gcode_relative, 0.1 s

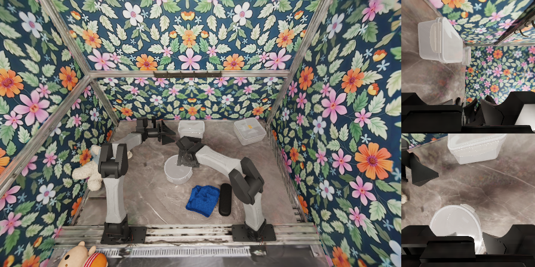R 318 19 90, 42 21 -88, -1 -97 -24, 66. L 477 100 146, 19 -96 -19, 4 -18 98, 69. Camera -115 -54 906, 63 -1 -77, -1 -100 0

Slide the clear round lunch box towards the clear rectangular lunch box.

T1 G91 G1 X3.5 Y-1.7 Z0.4 A-0.1 B-0.5 C-0.7 S62.4
T2 G91 G1 X0.0 Y0.0 Z0.0 A0.0 B0.0 C0.0 S69.4
